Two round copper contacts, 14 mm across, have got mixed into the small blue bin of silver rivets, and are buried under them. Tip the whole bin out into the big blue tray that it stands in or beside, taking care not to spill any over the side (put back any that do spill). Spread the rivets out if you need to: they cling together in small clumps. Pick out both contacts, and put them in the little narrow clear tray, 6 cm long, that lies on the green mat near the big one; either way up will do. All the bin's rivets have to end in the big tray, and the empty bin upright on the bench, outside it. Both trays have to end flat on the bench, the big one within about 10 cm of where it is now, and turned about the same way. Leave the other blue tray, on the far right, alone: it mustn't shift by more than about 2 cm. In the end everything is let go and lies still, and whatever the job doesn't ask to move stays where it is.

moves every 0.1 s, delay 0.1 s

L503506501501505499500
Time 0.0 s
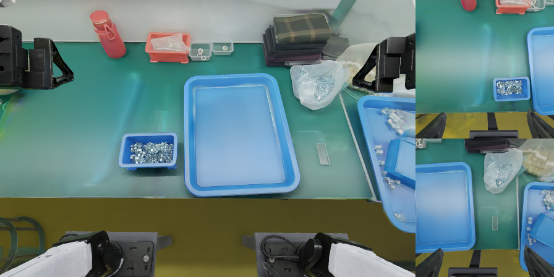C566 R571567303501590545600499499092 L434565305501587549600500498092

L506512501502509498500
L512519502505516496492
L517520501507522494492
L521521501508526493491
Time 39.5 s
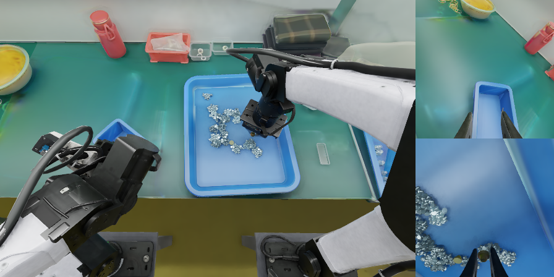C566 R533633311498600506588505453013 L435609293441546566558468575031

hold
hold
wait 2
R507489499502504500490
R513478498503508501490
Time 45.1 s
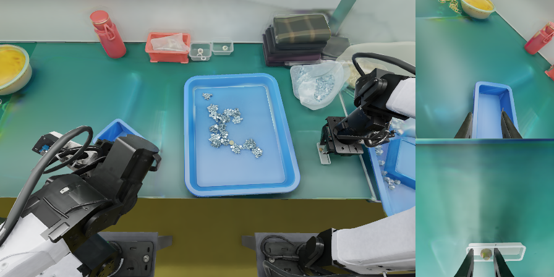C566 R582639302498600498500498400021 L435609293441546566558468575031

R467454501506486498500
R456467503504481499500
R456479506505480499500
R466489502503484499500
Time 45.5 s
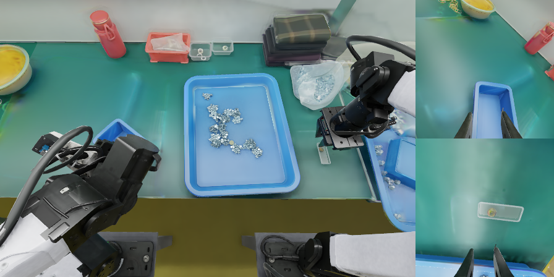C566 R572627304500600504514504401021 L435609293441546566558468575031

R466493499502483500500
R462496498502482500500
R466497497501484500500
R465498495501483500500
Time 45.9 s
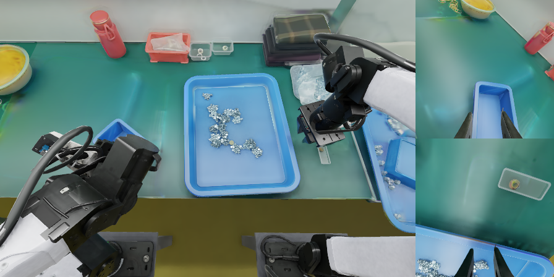C566 R560626305500600506532506406021 L435609293441546566558468575031

R463498495501482500500
R467498495501484500500
R466499496502483500500
R463499498502482500500
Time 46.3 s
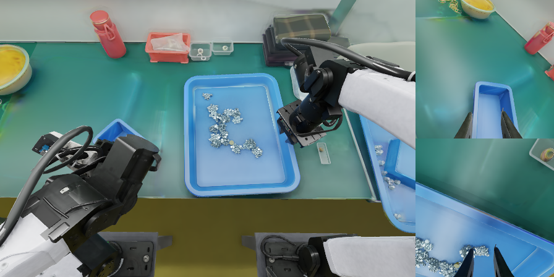C566 R549626305499600507548506413021 L435609293441546566558468575031

R467499498502484500500
R466499500501483500500
R463500502502482500500
R467500502502484500500
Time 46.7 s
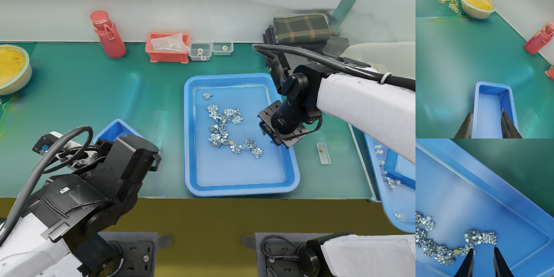C566 R538626305498600508563508423021 L435609293441546566558468575031

R469502501501485500500
R471503502500487500500
R471504502500487500500
R475503502500489500500
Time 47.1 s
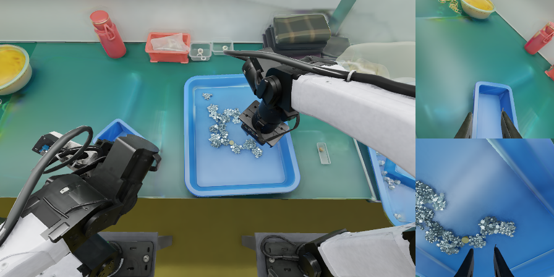C566 R528627305497600508574508433021 L435609293441546566558468575031

R482502501501492500500
R485503501501494500500
R488505500500496500500
R489506500499497500500
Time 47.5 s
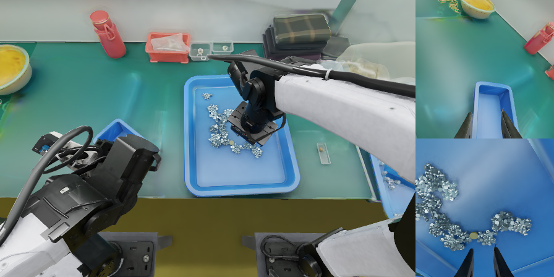C566 R523628306496600508579508439021 L435609293441546566558468575031

R491506500
R490505500499498500500
R490504500
R490504500
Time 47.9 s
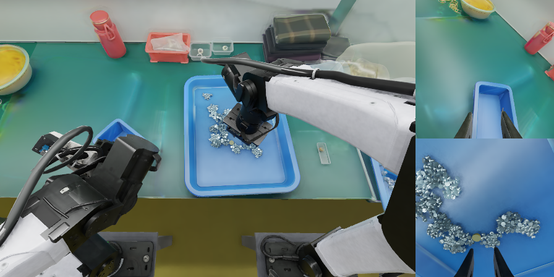C566 R521630306497600506580506440021 L435609293441546566558468575031

R493502499
R495500499
R496499499
R496499500
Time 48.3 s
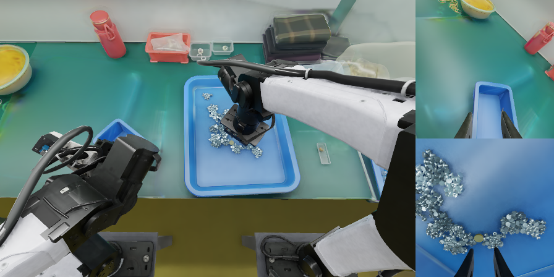C566 R520631306497600505581506441021 L435609293441546566558468575031

R496499500
R497500500
R498500500
hold
hold
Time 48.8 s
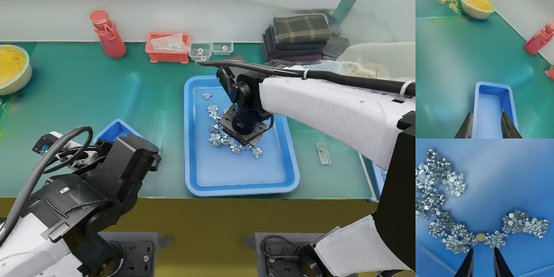C566 R519631306497600506581506441021 L435609293441546566558468575031

hold
R501502505499499499500
R502505511
R504506513498499498500
R506506512497499498500
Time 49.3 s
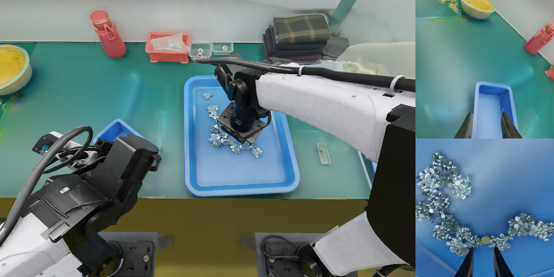C566 R518632308497600506580506441021 L435609293441546566558468575031

R507503509
R508502504
R507507500497499498500
R507513499495499497500
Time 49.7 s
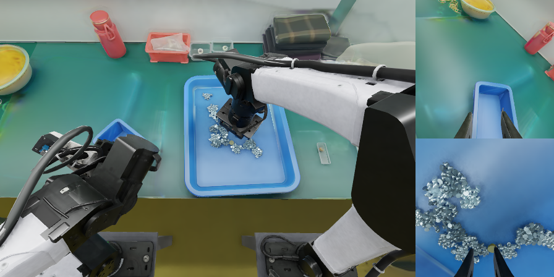C566 R518633311497600505580506441021 L435609293441546566558468575031

R507517498494499497500
R507517498493499497500
R507510499495499498500
R506504499497499499500
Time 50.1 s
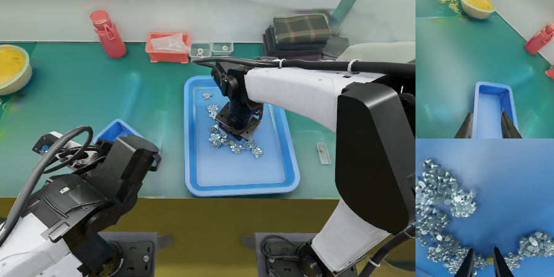C566 R518638311499600500581501441021 L435609293441546566558468575031

R503500494
R499499490
R496500486
R495500481
R497500482
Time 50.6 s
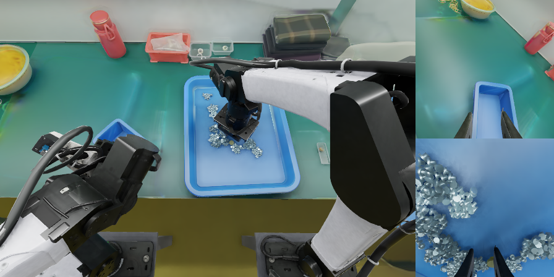C566 R517639311500600499581499441021 L435609293441546566558468575031

R499498483
R499498483
R498498483
R500498486
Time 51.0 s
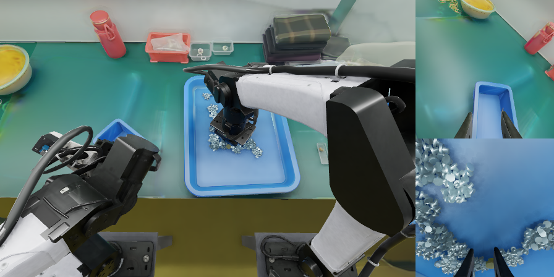C566 R515639307501600498581498441021 L435609293441546566558468575031

R502498490
R505498493
R507498496
R508499498
R509499500
R509499500
R509499500
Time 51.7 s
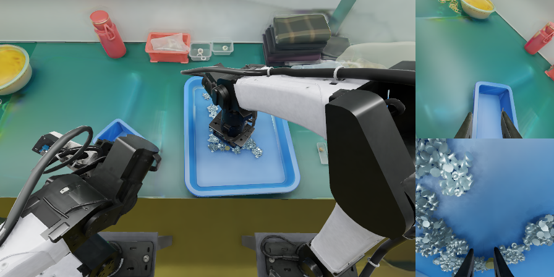C566 R515639306501600498581498441021 L435609293441546566558468575031

R507499499
R506499499
R506499498
R505499498
